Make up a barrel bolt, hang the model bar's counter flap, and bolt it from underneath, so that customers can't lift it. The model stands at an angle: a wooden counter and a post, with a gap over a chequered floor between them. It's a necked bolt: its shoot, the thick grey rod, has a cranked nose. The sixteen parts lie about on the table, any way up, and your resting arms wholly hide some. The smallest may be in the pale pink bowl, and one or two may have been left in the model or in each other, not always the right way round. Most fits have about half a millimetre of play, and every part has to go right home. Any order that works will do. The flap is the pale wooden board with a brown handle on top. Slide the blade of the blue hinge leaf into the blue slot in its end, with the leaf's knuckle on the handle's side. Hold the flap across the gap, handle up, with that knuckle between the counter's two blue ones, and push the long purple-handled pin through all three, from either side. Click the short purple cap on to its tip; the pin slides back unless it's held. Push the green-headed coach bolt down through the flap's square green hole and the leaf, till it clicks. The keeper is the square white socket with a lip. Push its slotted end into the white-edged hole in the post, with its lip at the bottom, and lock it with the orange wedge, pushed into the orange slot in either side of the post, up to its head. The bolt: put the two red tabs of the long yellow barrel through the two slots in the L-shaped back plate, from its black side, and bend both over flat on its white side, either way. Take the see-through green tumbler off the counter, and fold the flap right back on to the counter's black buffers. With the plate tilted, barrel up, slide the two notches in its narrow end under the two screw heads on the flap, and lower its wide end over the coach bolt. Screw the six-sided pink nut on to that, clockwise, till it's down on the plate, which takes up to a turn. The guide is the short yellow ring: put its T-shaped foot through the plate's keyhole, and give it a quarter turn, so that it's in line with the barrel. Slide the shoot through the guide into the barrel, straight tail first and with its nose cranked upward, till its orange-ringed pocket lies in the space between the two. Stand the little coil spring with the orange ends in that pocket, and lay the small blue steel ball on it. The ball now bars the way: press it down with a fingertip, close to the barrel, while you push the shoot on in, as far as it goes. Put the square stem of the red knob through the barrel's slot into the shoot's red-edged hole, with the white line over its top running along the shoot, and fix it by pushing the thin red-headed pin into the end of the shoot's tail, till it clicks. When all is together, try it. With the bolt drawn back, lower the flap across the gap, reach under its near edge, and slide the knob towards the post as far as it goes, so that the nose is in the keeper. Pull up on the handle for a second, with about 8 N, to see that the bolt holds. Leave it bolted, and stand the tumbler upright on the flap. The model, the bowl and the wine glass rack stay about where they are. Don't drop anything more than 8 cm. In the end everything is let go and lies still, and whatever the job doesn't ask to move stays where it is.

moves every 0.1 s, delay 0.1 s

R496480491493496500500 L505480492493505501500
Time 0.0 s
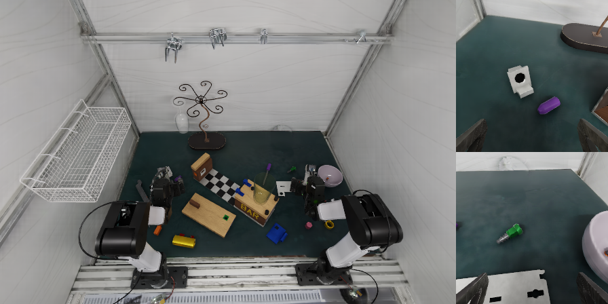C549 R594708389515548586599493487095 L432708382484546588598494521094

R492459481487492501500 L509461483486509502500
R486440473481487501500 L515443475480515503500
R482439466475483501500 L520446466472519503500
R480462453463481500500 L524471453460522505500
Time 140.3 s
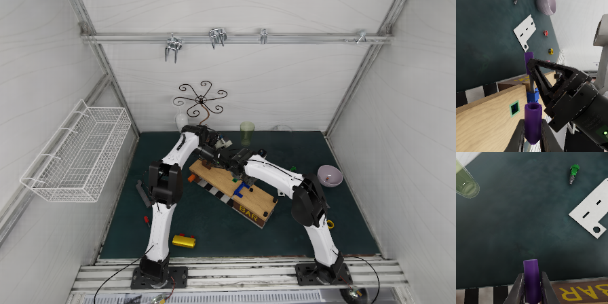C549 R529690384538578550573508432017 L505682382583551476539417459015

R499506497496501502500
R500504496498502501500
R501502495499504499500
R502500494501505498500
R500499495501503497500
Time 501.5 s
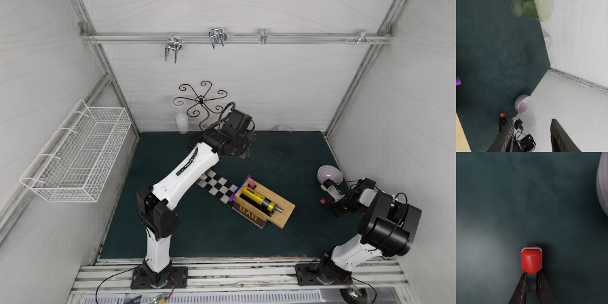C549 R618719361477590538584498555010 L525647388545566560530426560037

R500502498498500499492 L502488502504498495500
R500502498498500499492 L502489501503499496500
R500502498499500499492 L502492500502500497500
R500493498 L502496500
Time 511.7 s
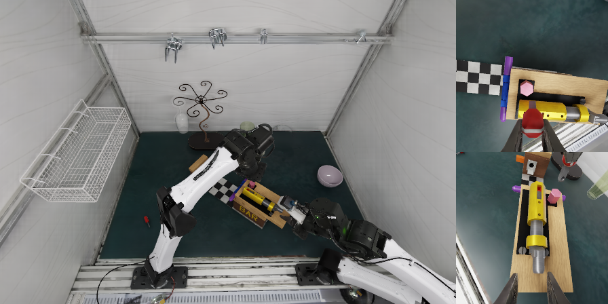C549 R551671330449565557556475579030 L524664358522595523587492451019

R504507504500503497500 L488508488499508509490
R502507502500501497500 L491499490499505505490
R501505501 L492496490499503503490
R500503500 L493496490499503502490
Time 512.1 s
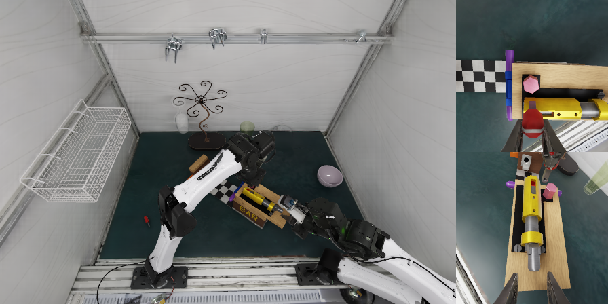C549 R552672331452566558558474577030 L522668357516596522583499444019

L493496489499502502490
L494495490
L495492492
L495492495
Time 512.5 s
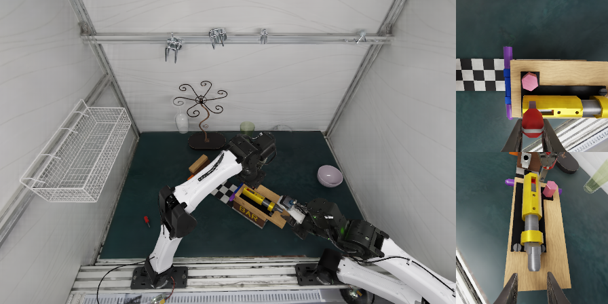C549 R552673331453566558558473577030 L521668356515597521582500443019

L497494498
L499498500
hold
L501502502
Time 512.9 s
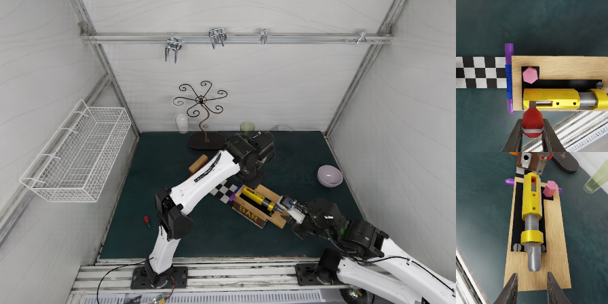C549 R552673331453566558557473577030 L520666355515597521582500442019

L501502502
L501502501
L501502501
L501502501
L501502501
L500502501
L500502501
L499503500
L498504498
L497505496
L498503497501500498490
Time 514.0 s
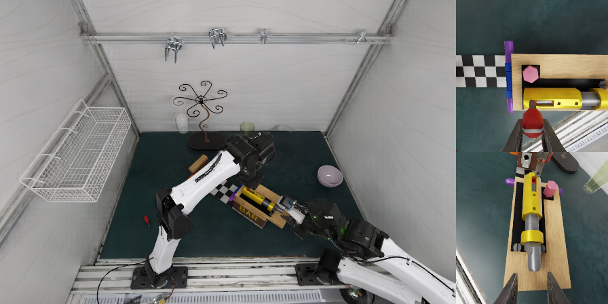C549 R552673331453566558557473577030 L519668354513597519582500442019

L499498498502500497490
L500498499
L501497500
L501498499
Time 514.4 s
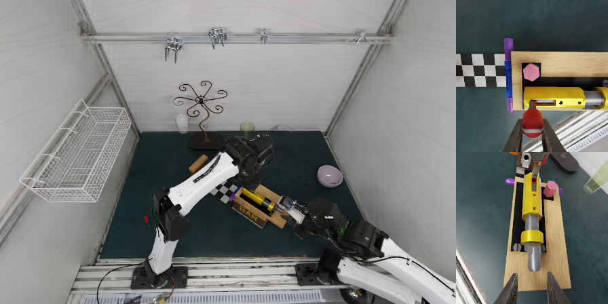C549 R552673331453566558557473577030 L519668354514597520582500442019

L501498499
L501498499
L501498500
L501498499
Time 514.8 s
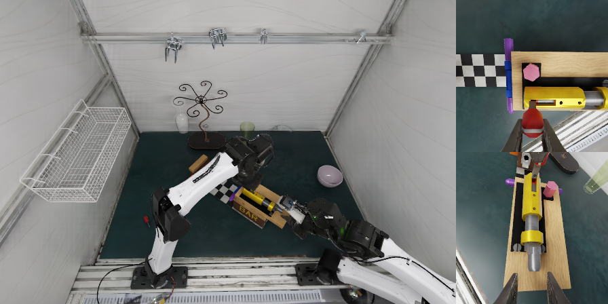C549 R552673331453566558557473577030 L519668354515597521582500442019

L501498500
L501498500
L501498500
L501498499
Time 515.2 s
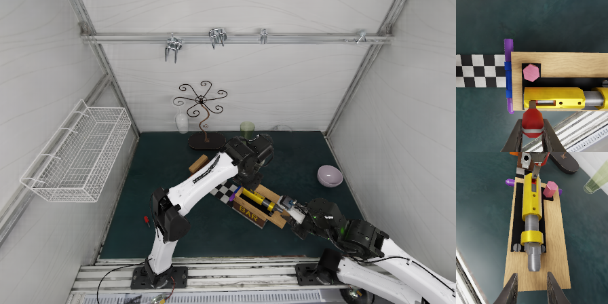C549 R552673331453566558557473577030 L519668354515597521582500442019

L500498499
L500498499
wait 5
R497504504501500499500 L501500500500500500505
R495507508502500498500 L502500499
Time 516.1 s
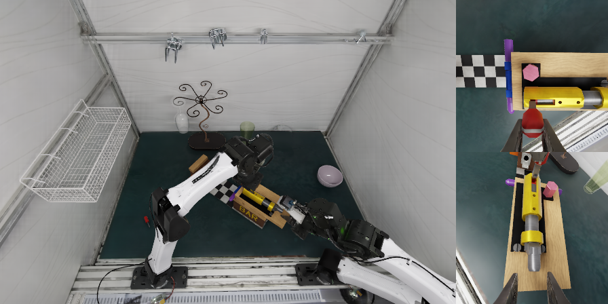C549 R552673331452566558557473577030 L519668354515597521582500442019

R495507507 L502500499
R494507509
R495505509
R495505510502501498500
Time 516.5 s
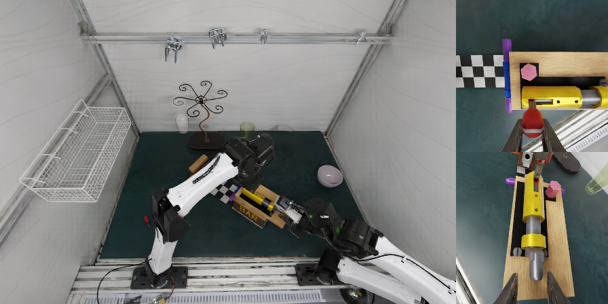C549 R551675332453566558556472578030 L520668353516597521581500442019

R496504508
R496504507
R497505507
R497505507
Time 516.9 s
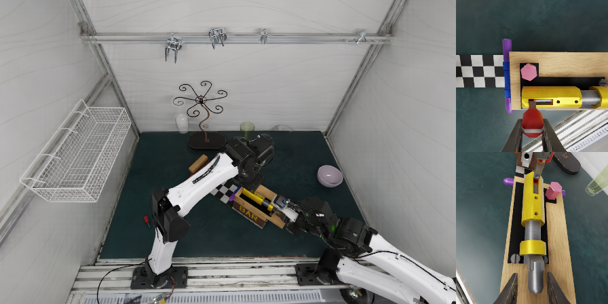C549 R549676334453566559556471578030 L520668353516597521581499442019

R499504507
R500502505
R501501504
R500501502
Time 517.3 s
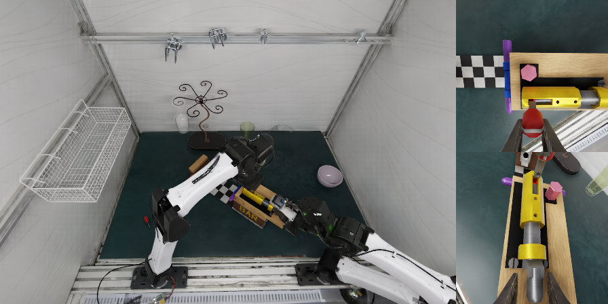C549 R548677335453566559556470577030 L520667353516596521582499442019

R501501502
R501501502
R501501502500501499495
R501501502500501499495
R501501501500501500490
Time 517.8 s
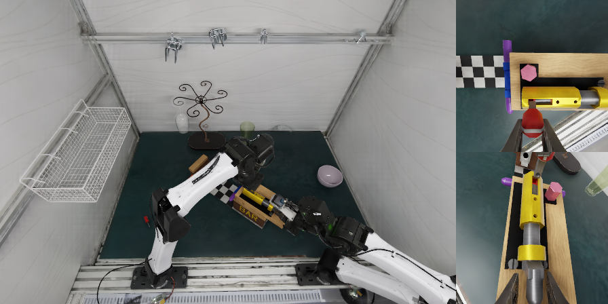C549 R548678336454566559556470577027 L520667353516596521582499442019

R501500501500500500490
R501499500500500500490
R500500500500500500490
R500500500500500500495
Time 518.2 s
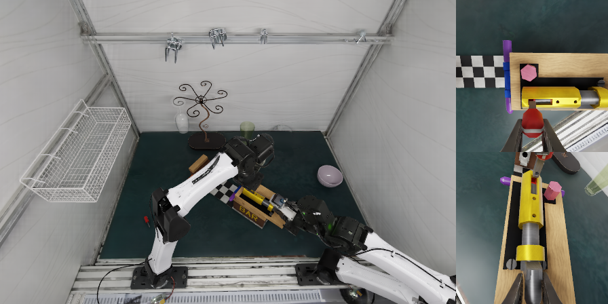C549 R548678336454566559556470577019 L520667353516596521582499442019

R500500500500500500495
R501500499499500501495
R502500499497500502505
R502500499498500502500
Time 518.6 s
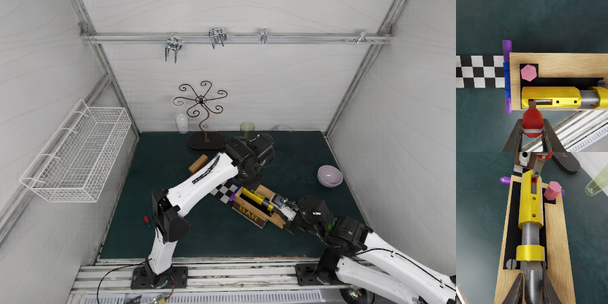C549 R548678336454566559556470577019 L520667353516596521582499442019

R501500499
R501500498
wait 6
R502501500
R502501500
R501501499
hold
hold
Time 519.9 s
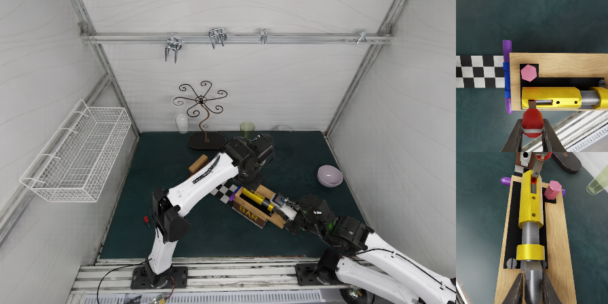C549 R549678336453566558556472578019 L520668353516596521582499442019

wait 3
L499501501
L499502501
L499503501
L499505500
L499506500
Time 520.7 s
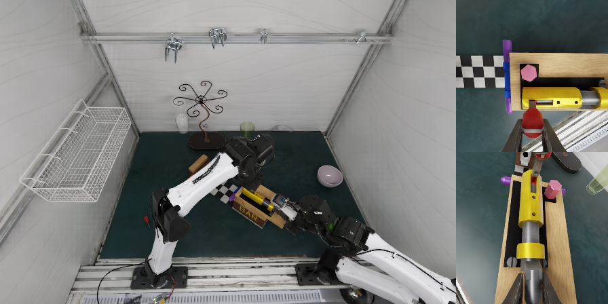C549 R549678336453566558557472578019 L520668353516596521582500442019

L500507500
L500505500
L500505500
hold
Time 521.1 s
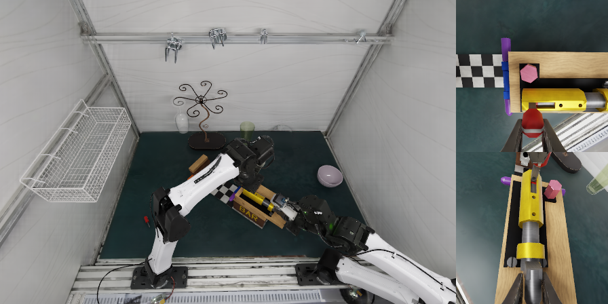C549 R549678336453566558557472578019 L520670353514597520582500442019

hold
L499496499
L499496499
L499495499
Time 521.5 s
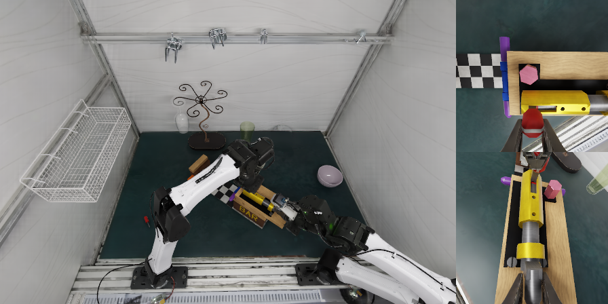C549 R549678336453566558557472578019 L520672353514597520582500442019

L499493499
L499493499
L500495499
hold
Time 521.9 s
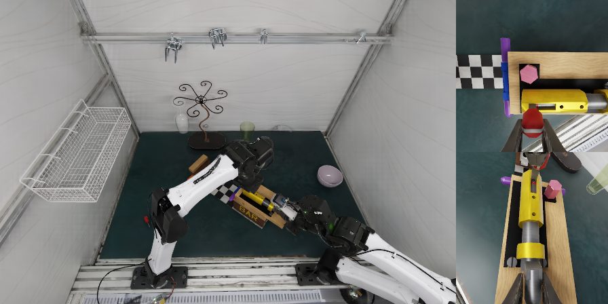C549 R549678336453566558557472578019 L520670353516596522582500442019

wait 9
L500504500
L500506500
L500509500
L501510500
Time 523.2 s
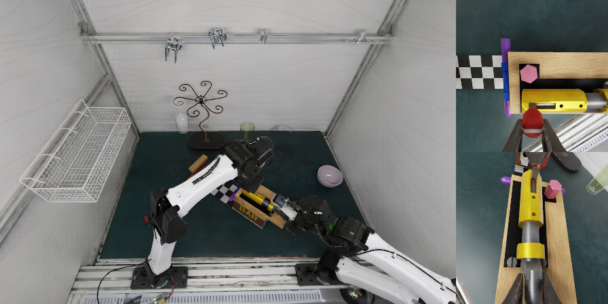C549 R549678336453566558557472578019 L520671353516596521581500442019

L500509500
L500507500
L500506500
L500505500
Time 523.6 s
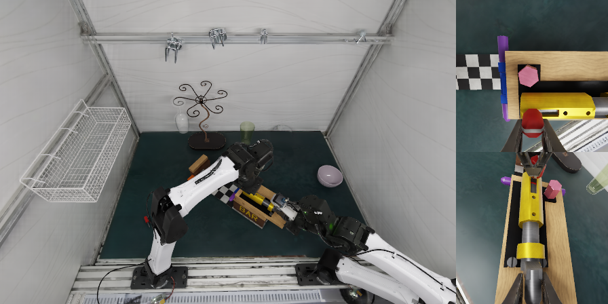C549 R549678336453566558557472578019 L520674353515597521581500442019

L500504500
L500504500
L500504500
L500504500
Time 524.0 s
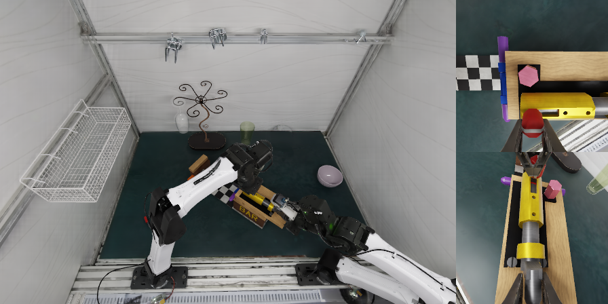C549 R549678336453566558557472578019 L520674353516596521581500442019

L500504500
L500504500
L500504500
L500504500
L500504500
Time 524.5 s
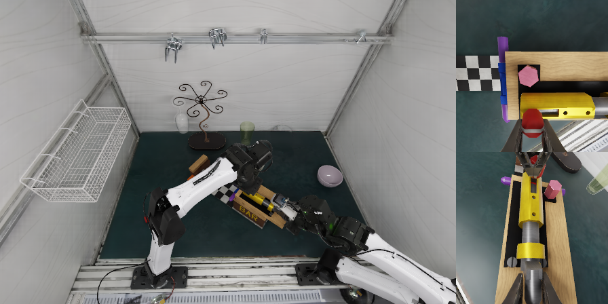C549 R549678336453566558557472578019 L520674353516596522581500442019

L500504500
L500504500
L500504500
L500504500
L500504500
L500504500
L500503500
L500503500
L500502500499500500514
L500500500500500500512
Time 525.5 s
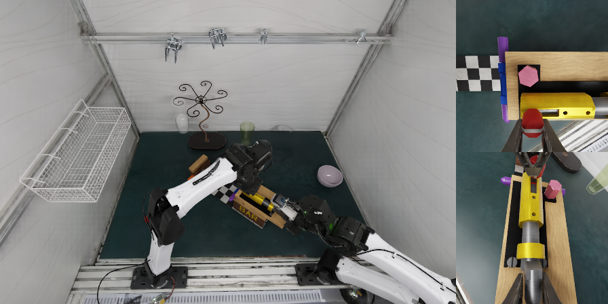C549 R549678336453566558557472578019 L520675353516596522581500442023

L500499500500500500508
L501493502
L500483499
L499475497
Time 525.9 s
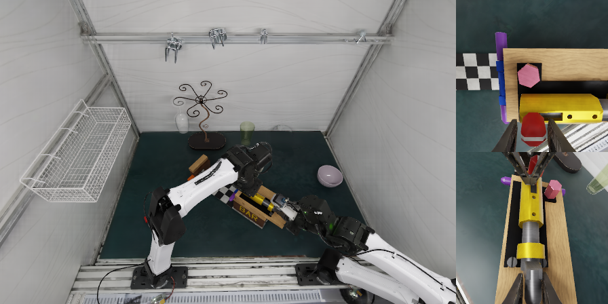C549 R549678336453566558557472578019 L519677353514597521581500442031

L492469496501498498500
L484467493501496499500
L470480492499492500500
L458489492498487500500
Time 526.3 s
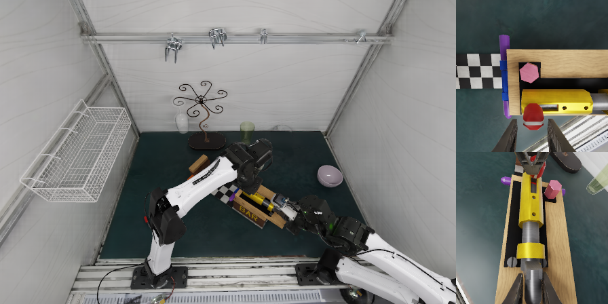C549 R549678336453566558557472578019 L518673352515597521582500442031

L453492493499485499500
L455492495500484498500
L459493497501484497500
L460497499502483497500
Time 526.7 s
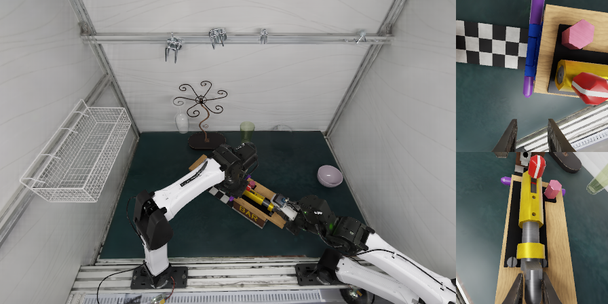C549 R549678336453566558557472578019 L504677349507599516588501453031

L473493501503487496500
L473493501503487496500
L471495501503487496500
L462499500502484498500
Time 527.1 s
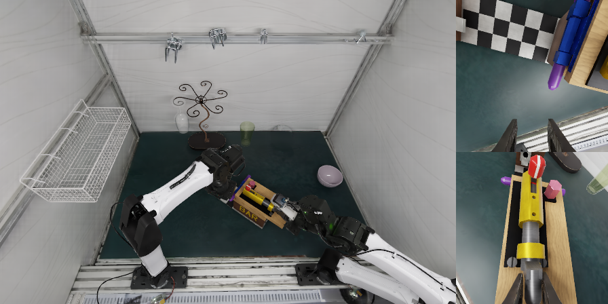C549 R549678336453566558557472578019 L493681348504599514594501465031

L472494500503488497500
L474494501503488497500
L471497500503487498500
L462501499502484498500
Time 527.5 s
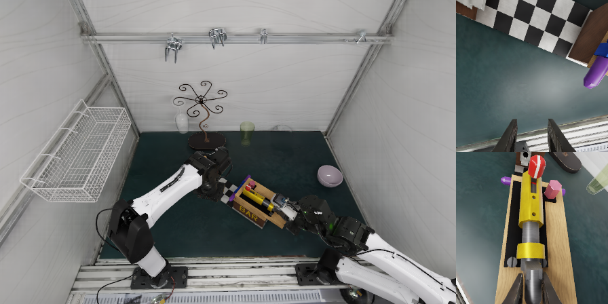C549 R549678336453566558557472578019 L483685347501599513597502477031

L472496500502488498500
L473496501503488498500
L471498501503488498500
L462503498501485499500
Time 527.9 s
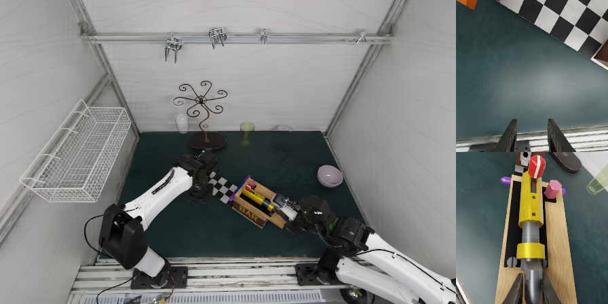C549 R549678336453566558557472578019 L472689346498599510599503490031

L472497499502488499500
L474497501503489499500
L471500501503488499500
L461504499501485500500
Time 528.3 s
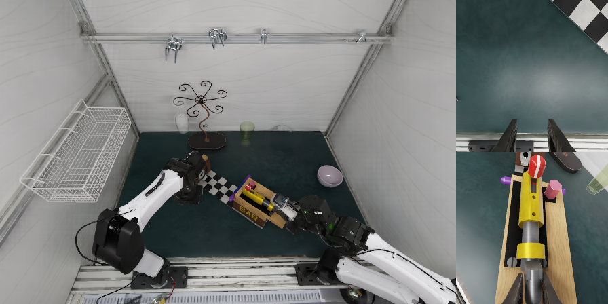C549 R549678336453566558557472578019 L462693345496600507600504503031

L472499500502490500500
L474498501503491500500
L471500501503491501500
L462504500502487501500
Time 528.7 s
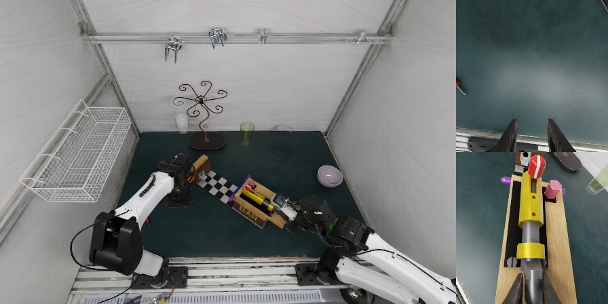C549 R549678336453566558557472578019 L452698343494600503598505517031

L471500501502491501500
L472500502503492502500
L469501503502491502500
L460505501501488503500
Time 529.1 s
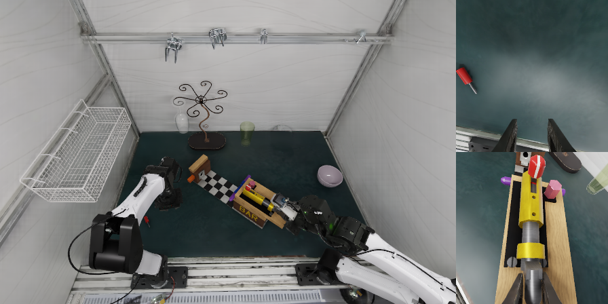C549 R549678336453566558557472578019 L442702342493600500595506529031

L469501502501491503500
L470504501500492503500
L467506501500491503500
L461509500499489504500
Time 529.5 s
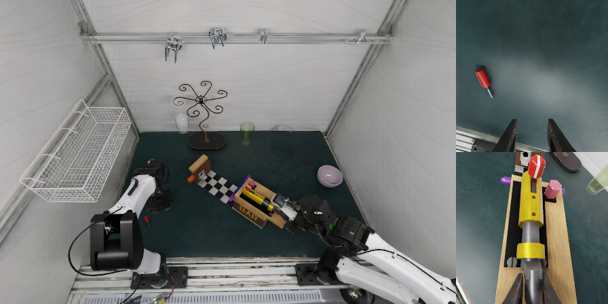C549 R549678336453566558557472578019 L432705342493600497591508541031

L468505501499492504500
L474503502500494504500
L476501503501494504500
L476501501500494504500
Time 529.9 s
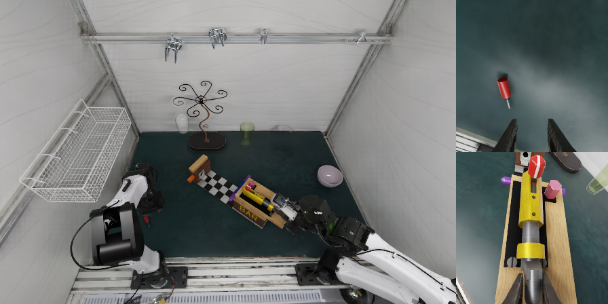C549 R549678336453566558557472578019 L423710341492599494586510551031

L478500501500495503500
L482498501500496503500
L485497502500497503500
L486496502500497503500
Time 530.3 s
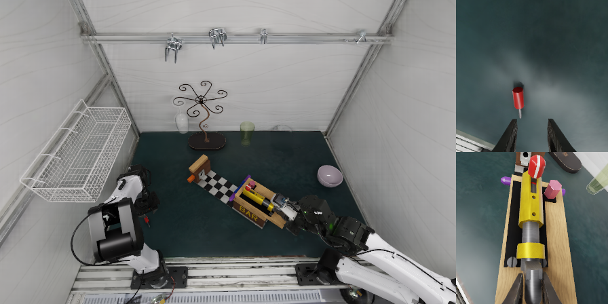C549 R549678336453566558557472578019 L417712340492599492582511556031

L486496502500497503500
L486495502500497503500
L486495503501497504500
L489493503501498504500
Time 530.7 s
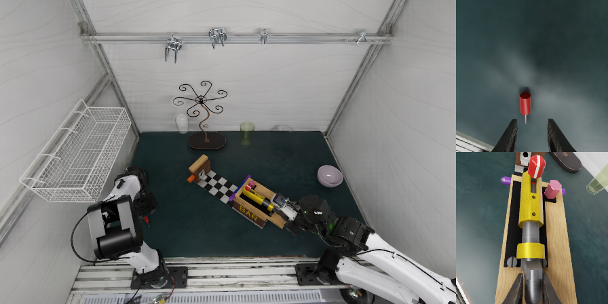C549 R549678336453566558557472578019 L415713340492599490580512558031

L491492504501499503500
L493492503
L493491503
L493491504501500503500
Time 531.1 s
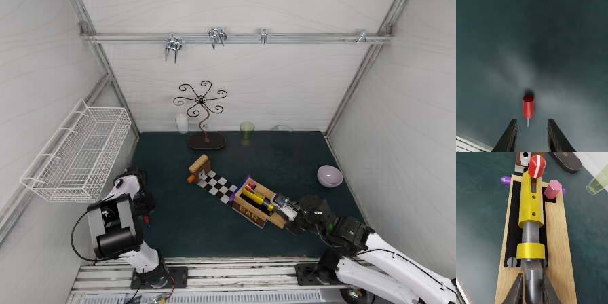C549 R549678336453566558557472578019 L414714339492599490580513559031

L494490504501500503500
L495491503
L496493501
L498496499
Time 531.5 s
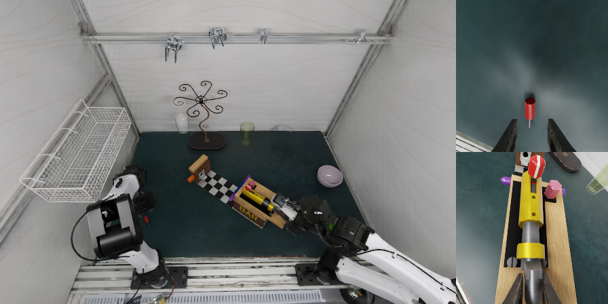C549 R549678336453566558557472578019 L412713341489599491580514559031

L500497498
L501497499
L501498500
hold
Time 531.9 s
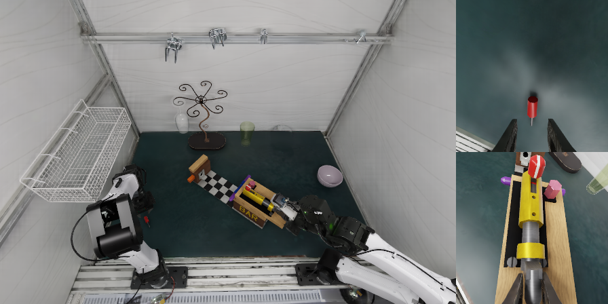C549 R549678336453566558557472578019 L412712340489599490579515559031

hold
hold
L500508499501502500500
L500518498501505500500
L499525497501505500500
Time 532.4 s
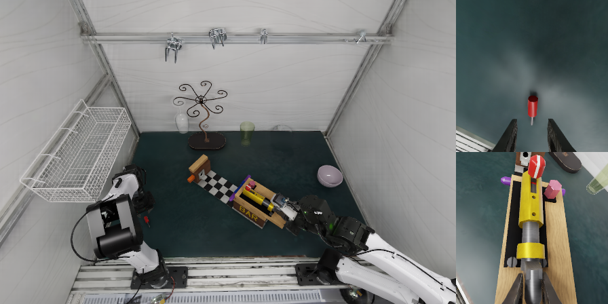C549 R549678336453566558557472578019 L412712340489599490580515558031

L498527497501504500500
L497522500
L497520502
L498517501
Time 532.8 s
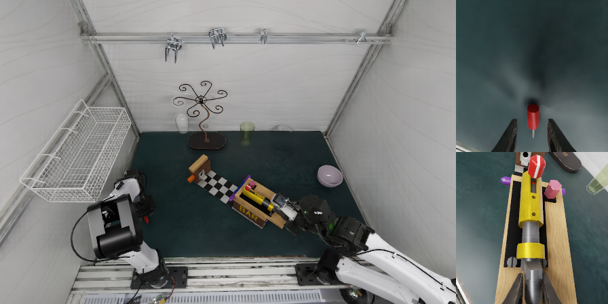C549 R549678336453566558557472578019 L412717339488599492582514556031

L499514499
L499512498
L500511497
L500511497
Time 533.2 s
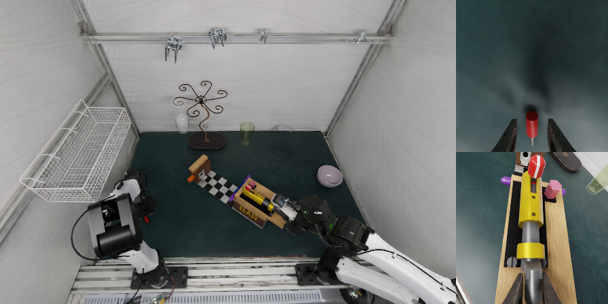C549 R549678336453566558557472578019 L411718340488599494582514555031

L501511496
L501509496498500499469
L500505498499500499469
L500502500500500500488
